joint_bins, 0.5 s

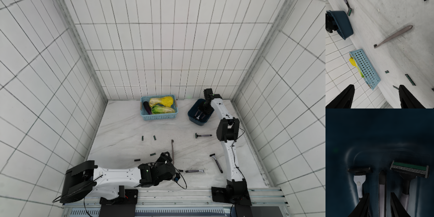R joints 10 156 148 -65 -2 46, 585 -258 29, 31 7 -95, -63 -73 -26, 31. L joints -76 72 32 -12 -42 69, 178 53 110, 76 -29 -59, -40 50 -76, 61. Camera -118 61 892, 65 0 -76, 0 -100 -1

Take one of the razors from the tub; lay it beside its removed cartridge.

128 128 129 127 128 128 85 128 128 128 128 128 128 170
